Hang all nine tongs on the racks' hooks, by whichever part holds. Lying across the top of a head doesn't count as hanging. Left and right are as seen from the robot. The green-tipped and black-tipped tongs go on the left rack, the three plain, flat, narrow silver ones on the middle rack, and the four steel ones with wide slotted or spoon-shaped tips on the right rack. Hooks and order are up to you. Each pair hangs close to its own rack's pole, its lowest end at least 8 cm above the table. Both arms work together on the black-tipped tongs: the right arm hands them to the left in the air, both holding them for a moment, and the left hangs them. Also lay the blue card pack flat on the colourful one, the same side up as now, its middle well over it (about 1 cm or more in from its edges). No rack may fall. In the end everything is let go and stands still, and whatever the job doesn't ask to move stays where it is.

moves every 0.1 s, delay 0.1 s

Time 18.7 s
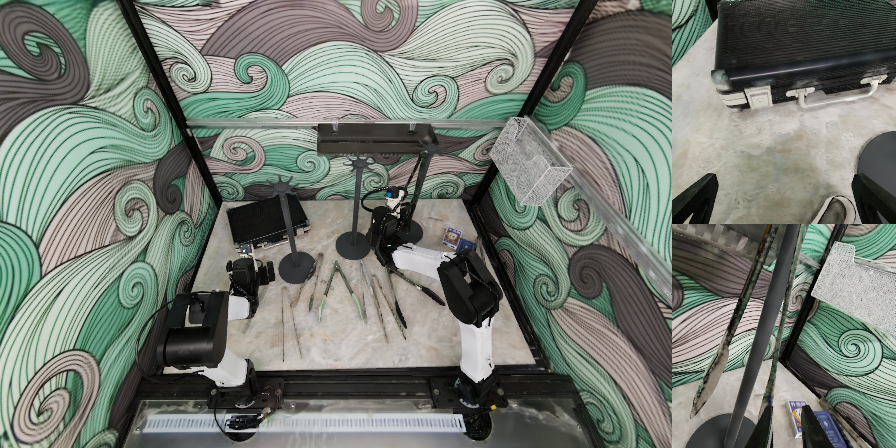C549 R567658407568501574570467436019 L430705379483551584598501519094

R523526491490494509500
R529527485488494511500
R523516488492496509500
R524514489492497511500
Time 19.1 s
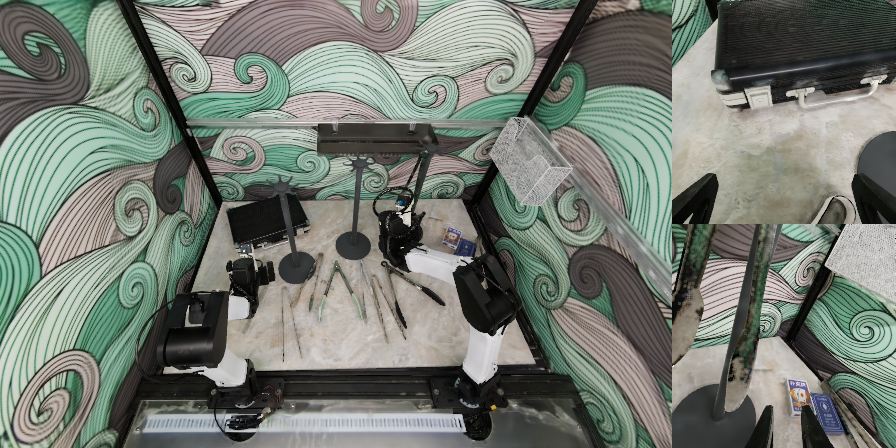C549 R574668404563515576575464445019 L430705379483551584598501519094

R525518489490496511500
R529521487488496512500
R535519487488497513505
R535517489487496513505
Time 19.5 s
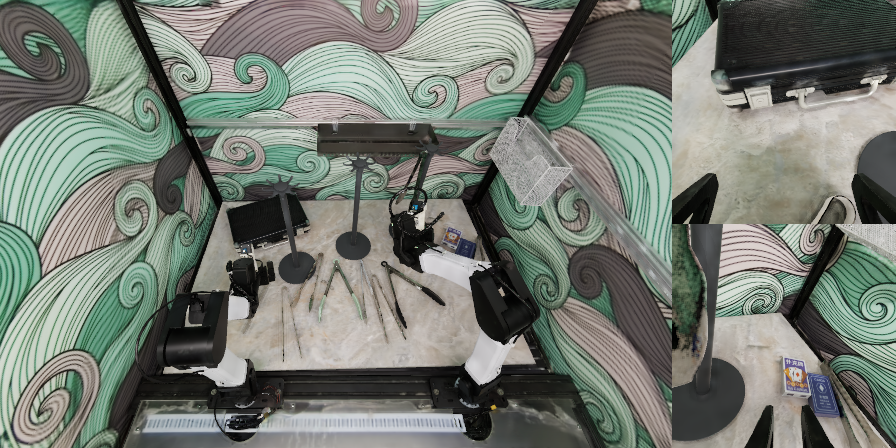C549 R583674400559530575580465451020 L430705379483551584598501519094

R531517490488495512500
R531517492487495512500
R531518493487494513500
R530516495487494512500
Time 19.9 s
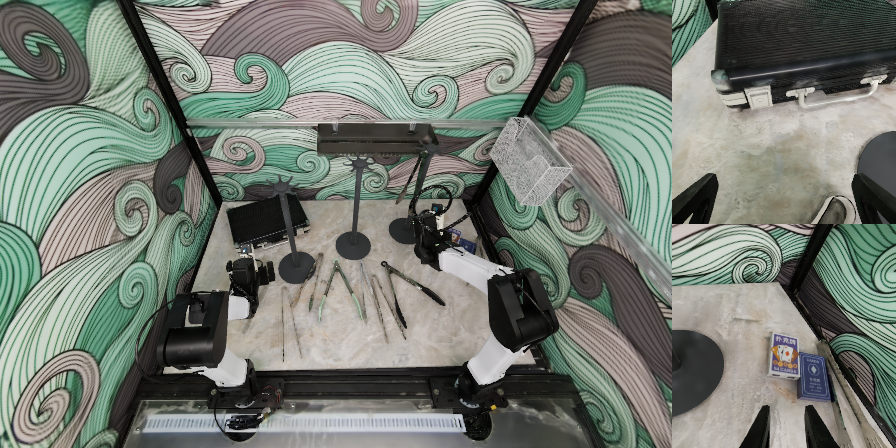C549 R596681396554547570584468457024 L430705379483551584598501519094

R532516495487494512500
R530516496487492511500
R531515498487492511500
R531513500488491511500
